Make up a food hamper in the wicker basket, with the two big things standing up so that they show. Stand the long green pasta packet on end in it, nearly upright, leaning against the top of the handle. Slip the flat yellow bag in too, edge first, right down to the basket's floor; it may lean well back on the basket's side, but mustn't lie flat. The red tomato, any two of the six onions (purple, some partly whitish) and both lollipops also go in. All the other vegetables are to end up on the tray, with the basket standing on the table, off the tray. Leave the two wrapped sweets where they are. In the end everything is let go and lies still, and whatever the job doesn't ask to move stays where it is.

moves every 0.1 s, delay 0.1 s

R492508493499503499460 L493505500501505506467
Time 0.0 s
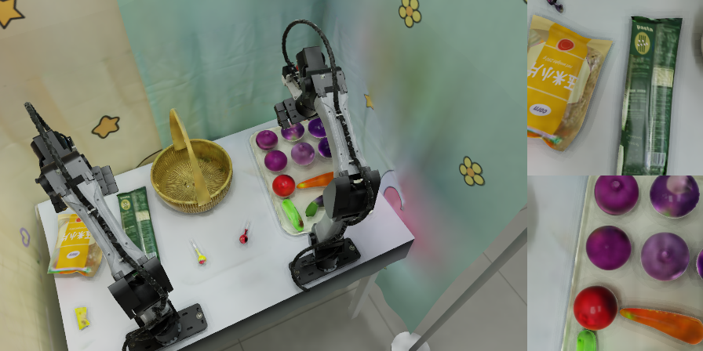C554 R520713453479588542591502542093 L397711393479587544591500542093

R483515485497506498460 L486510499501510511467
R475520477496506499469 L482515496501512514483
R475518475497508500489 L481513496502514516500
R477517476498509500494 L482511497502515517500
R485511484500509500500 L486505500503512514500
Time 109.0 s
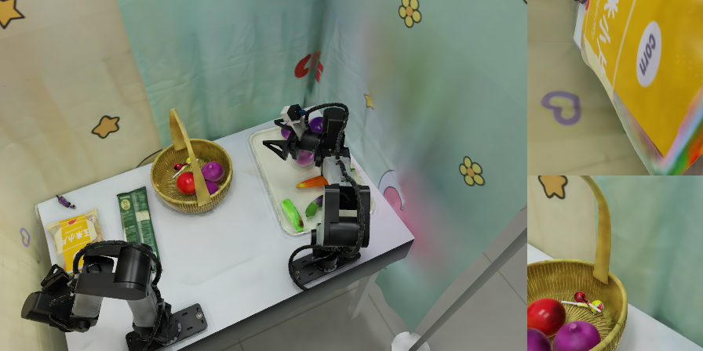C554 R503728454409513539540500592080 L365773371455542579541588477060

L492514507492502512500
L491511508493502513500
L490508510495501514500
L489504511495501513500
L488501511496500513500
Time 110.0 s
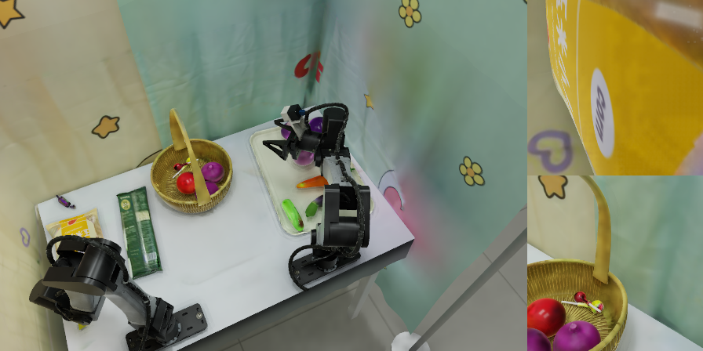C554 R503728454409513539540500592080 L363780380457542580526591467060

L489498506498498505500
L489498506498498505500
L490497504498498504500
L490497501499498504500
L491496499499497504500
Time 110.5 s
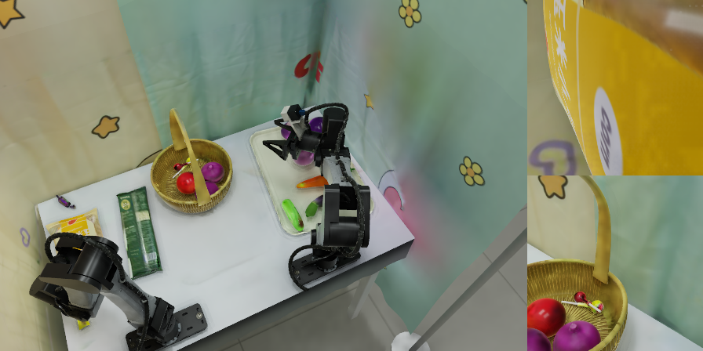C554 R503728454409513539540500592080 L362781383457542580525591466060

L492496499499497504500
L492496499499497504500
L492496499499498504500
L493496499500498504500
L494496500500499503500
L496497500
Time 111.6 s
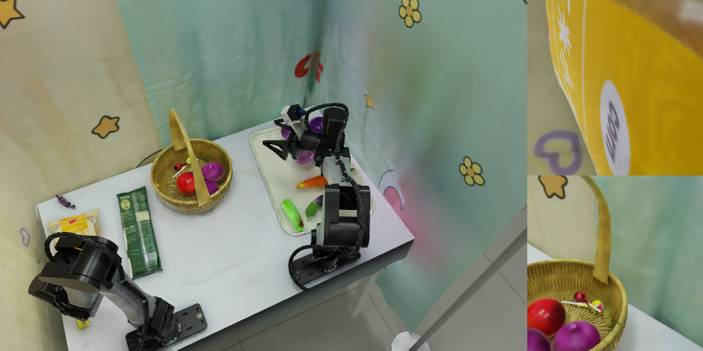C554 R503728454409513539540500592080 L360780382454541578523591465060

hold
L500500501500500500460
L501500500500500500460
L501500501500500500460
L501500500500500500475
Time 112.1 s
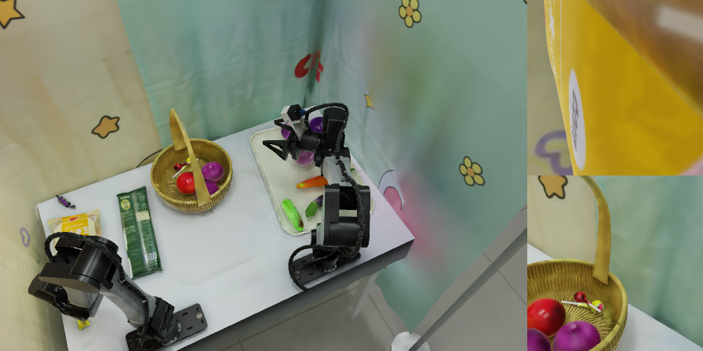C554 R503728454409513539540500592080 L359780383453541578522591465024

L501500500500500500478
L501500500500500500478
L501500500500500500478
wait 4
L504491498500498495490
L507483497500496490490
L510466500502492485490
L510453506504488482490
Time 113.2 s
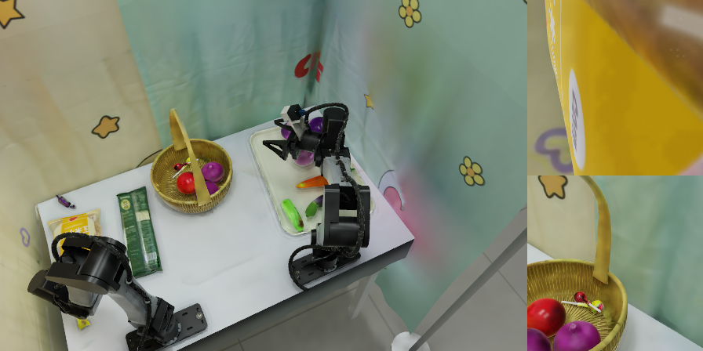C554 R503728454409513539540500592080 L361777382453544577527590465022

L508458511505487478490
L504468513505485476490
L503484509504485472490
L503490507503485471490
L501488505503486472490
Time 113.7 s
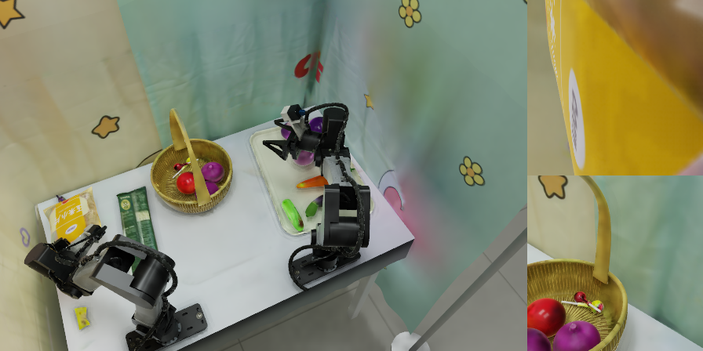C554 R503728454409513539540500592080 L364764388455551573550582474022

L499481506504486474490
L499478506505487475490
L501478506505487475490
L504480505505487475490
L507482505504487475490
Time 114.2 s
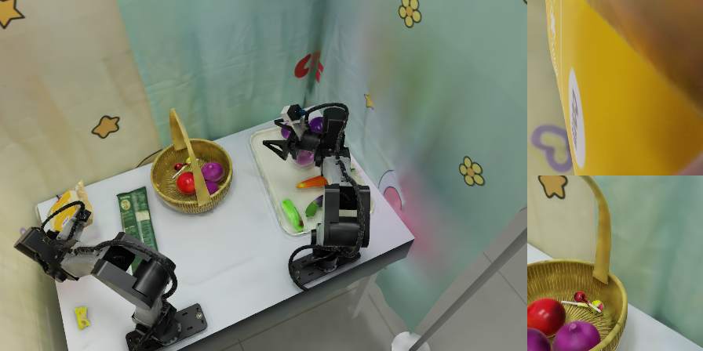C554 R503728454409513539540500592080 L364760390462563568577562486022

L509483505504486475490
L511482506504486475490
L512481506504485475490
L513479506504485476490
L513478507503485476490
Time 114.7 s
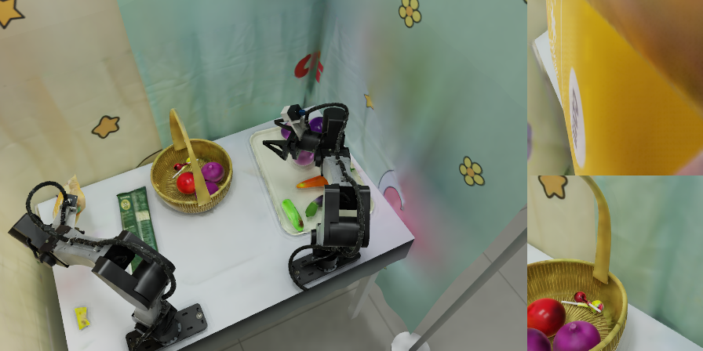C554 R503728454409513539540500592080 L369755393473572563594533504022

L514478507503484476490
L515479508503484476490
L515479508503484476490
L515480509503484476490
L515479510502484477490
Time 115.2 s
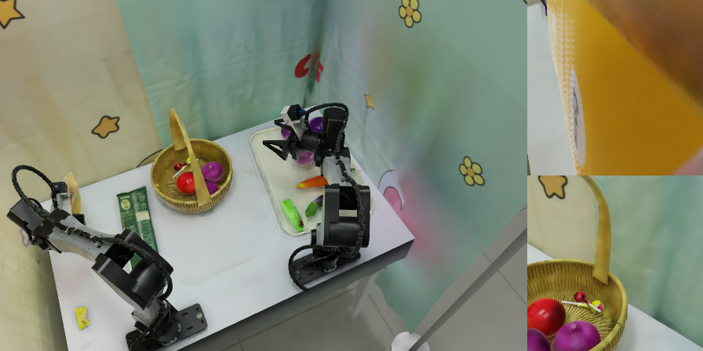C554 R503728454409513539540500592080 L374750395482578560598506520022

L516478511502484477490
L516477512502484478490
L515477512502483478490
L516477512502483478490
L517477513501483477490
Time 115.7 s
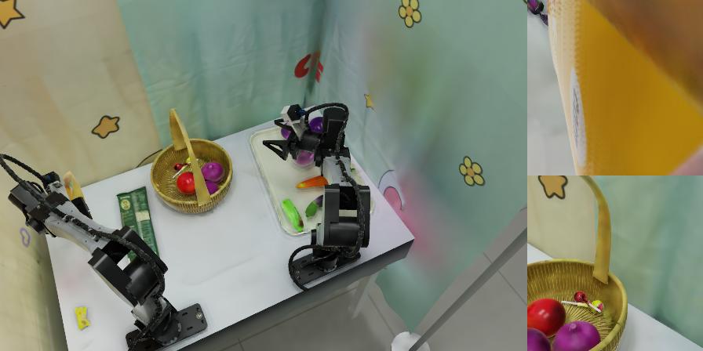C554 R503728454409513539540500592080 L380745400493581558589480540022

L517476514501483477490
L518476515501483477490
L520476515502483477490
L521475516502483477490
L521475517502484477490
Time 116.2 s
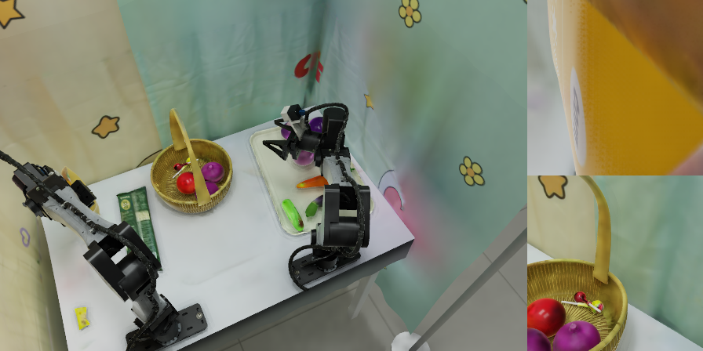C554 R503728454409513539540500592080 L385740405502583555570459559022

L521474518501484477490
L521474517501483476490
L521474517500483476490
L521474516500483476490
L521474516499483476490
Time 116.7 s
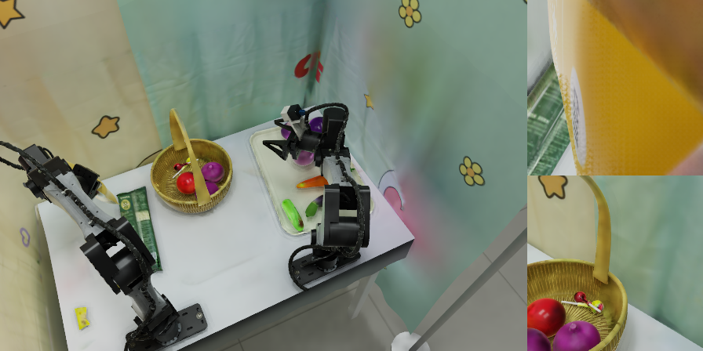C554 R503728454409513539540500592080 L392733412512582555543445572022

L522474516499483476490
L522474516498483476490
L522474516498484476490
L521475516497484476490
L521475516497484476490
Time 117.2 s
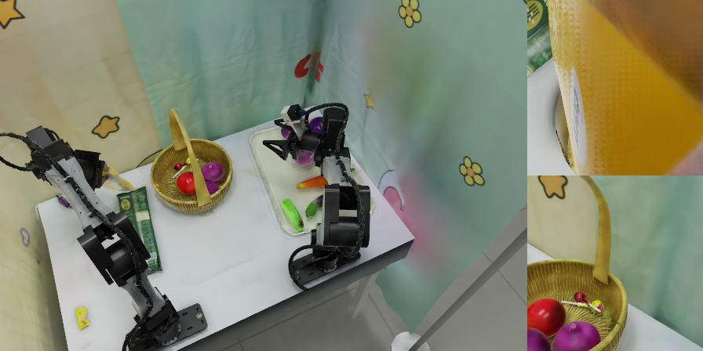C554 R503728454409513539540500592080 L398726420522580556511441580022

L522476516496484476490
L523476515496484475490
L523476516495484475490
L522478514495485476490
L517482510496489481490
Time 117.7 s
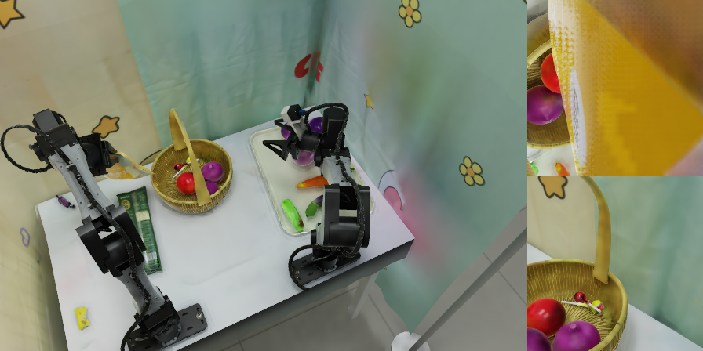C554 R503728454409513539540500592080 L405720428530577557479447582021

L515484507497490483490
L513485506497492485490
L513484506498493486490
L513485505499495488490
L512487503499496490490
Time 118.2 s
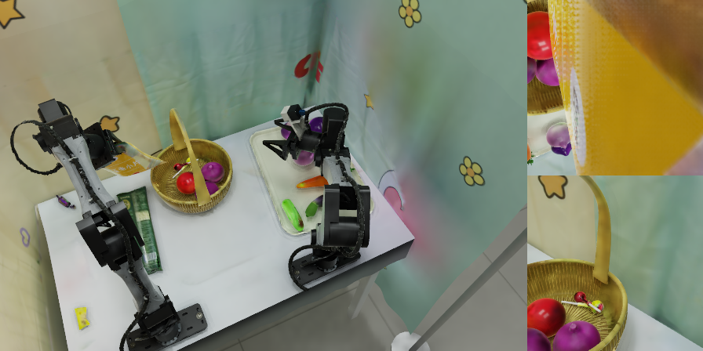C554 R503728454409513539540500592080 L408717432535574558460456581021

L511487503500497491490
L510487504500498492490
L510486504500498492490
L509487504501499493490
L508489500501500494490
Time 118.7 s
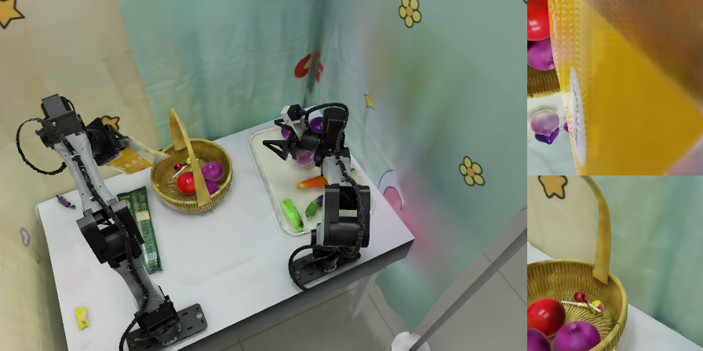C554 R503728454409513539540500592080 L410715435537573558452461579021

L507491498501501495490
L506491498501502496490
L506491498502502497490
L506491498502502497490
L505493497502502497490
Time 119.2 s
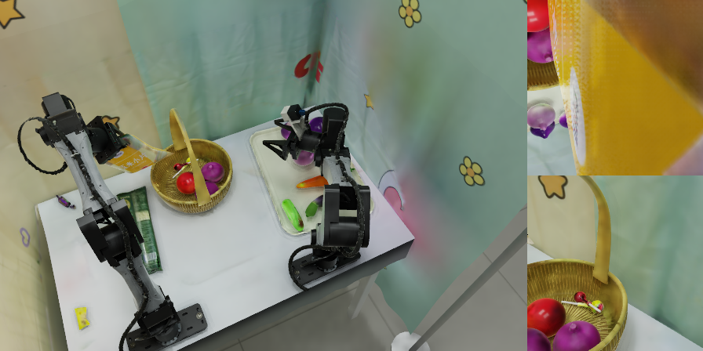C554 R503728454409513539540500592080 L411715435538572558450463578021

L504493497
L502495498
L501497499
L500498499
hold
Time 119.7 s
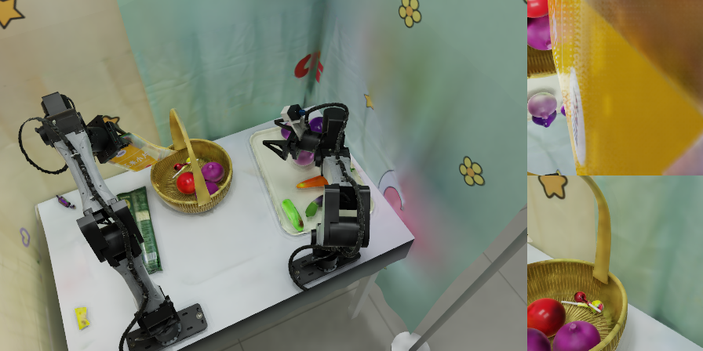C554 R503728454409513539540500592080 L413713435541570558450463579021

hold
L507502509496499498490
L514505519491499494490
L519511530488498492490
L521522535485497491490
